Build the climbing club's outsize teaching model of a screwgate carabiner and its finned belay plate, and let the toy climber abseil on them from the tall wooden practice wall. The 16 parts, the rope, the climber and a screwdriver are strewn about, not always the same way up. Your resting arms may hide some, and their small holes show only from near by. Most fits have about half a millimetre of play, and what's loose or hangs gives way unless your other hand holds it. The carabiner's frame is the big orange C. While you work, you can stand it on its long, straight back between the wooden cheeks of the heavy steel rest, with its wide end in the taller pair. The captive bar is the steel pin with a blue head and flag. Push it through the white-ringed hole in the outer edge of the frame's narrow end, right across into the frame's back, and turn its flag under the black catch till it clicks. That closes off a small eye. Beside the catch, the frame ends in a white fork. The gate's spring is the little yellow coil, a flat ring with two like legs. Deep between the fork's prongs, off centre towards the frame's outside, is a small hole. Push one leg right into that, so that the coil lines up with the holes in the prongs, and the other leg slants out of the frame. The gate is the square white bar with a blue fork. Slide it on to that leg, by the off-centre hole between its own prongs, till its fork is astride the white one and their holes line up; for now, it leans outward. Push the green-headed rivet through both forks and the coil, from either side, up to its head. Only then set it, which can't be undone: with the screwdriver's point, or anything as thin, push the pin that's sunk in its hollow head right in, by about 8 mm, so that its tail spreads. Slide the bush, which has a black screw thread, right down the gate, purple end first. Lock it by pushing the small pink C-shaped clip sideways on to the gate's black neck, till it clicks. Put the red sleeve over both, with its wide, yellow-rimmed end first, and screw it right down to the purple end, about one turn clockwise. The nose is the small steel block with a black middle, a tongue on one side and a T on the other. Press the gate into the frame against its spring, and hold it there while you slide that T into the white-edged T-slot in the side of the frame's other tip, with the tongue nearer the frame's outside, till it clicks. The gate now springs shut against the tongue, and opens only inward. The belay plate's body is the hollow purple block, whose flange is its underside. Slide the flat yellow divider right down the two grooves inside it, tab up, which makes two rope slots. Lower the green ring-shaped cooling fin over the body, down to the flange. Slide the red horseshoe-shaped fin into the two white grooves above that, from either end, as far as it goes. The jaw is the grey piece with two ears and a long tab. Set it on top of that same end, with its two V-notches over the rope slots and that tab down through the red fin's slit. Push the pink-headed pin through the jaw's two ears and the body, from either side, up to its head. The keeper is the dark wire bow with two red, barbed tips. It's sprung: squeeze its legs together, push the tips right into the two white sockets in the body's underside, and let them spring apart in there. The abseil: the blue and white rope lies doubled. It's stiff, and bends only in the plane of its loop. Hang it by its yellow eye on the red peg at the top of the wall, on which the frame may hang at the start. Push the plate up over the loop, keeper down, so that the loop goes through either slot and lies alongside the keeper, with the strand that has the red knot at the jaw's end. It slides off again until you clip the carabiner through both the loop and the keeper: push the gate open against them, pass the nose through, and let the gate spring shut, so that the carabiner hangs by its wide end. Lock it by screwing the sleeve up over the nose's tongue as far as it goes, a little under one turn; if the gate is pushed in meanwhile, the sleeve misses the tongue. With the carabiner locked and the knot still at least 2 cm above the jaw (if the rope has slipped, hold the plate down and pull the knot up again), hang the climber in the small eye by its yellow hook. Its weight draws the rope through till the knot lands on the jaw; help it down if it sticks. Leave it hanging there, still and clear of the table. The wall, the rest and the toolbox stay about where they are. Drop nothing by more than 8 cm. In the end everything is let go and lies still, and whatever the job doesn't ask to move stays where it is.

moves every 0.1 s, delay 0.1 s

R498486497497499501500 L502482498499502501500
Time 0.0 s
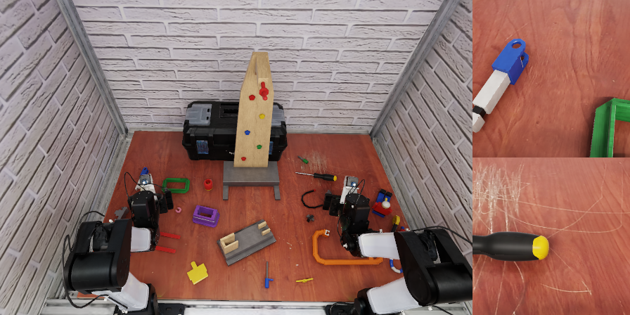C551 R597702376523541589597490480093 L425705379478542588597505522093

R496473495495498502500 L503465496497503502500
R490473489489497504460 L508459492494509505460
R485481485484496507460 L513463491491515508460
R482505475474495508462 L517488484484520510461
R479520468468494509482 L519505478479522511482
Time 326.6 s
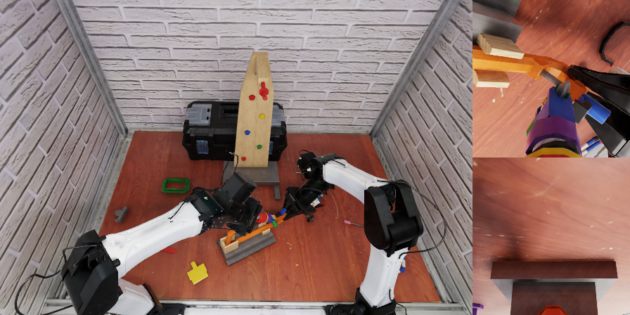C551 R541705353447580473545500411016 L519681342557577529540443572035

L500499501514516506500
L501500501526533513500
L502501502537546518500
L503503502542554521500
L504504502545557523500
L504505503546559524500
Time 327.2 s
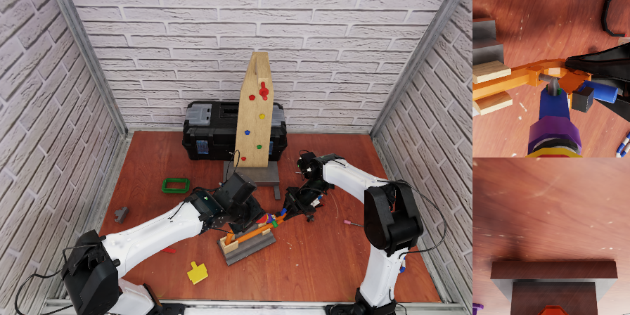C551 R541705353447580473545500411016 L519681342557577529571436530035

L505506503547560524500
L505506502548561524500
L505506502548561524500
L505507502548561524500
L505508502548561525500
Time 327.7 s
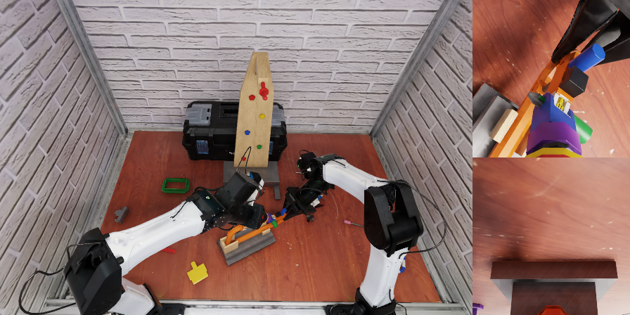C551 R541705353447580473545500411016 L520682343557577529576464446035

L506509501548562525500
L505508501548561525500
L505508501548561525500
L504507501548561525500
L503507501548561525500
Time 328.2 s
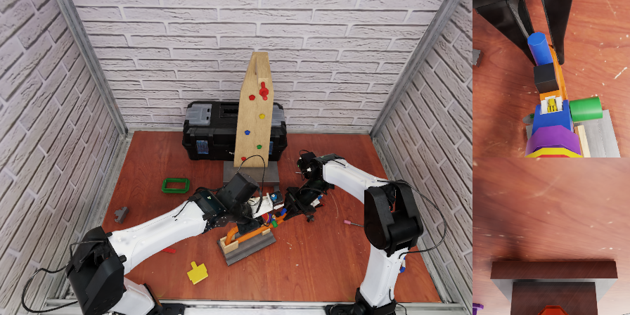C551 R541705353447580473545500411016 L520682343557577529520522404035

L503507501548561525500
L503507502548561525500
L503508502548560525500
L503508502548560524500
L503508503535544518500
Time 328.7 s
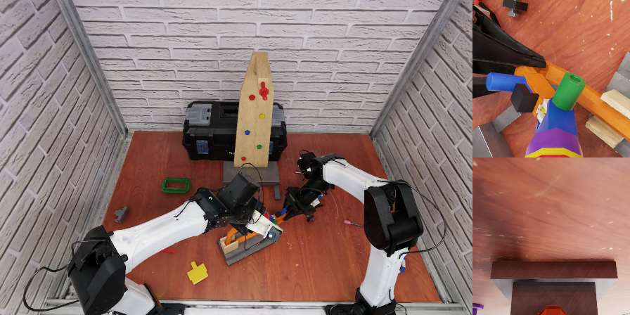C551 R541705353447580473545500411016 L521683343558577529447562442035

L503508503523528512500
L503508503513514506500
L503508504507507503500
L500500500500500500500
L500500500500500500500
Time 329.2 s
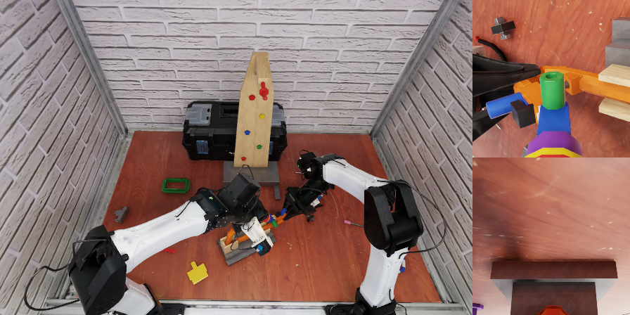C551 R541705353447580473545500411016 L521683343558577528427564475035

hold
hold
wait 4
L497499501500499500514
L495498501501499499508
L495498501
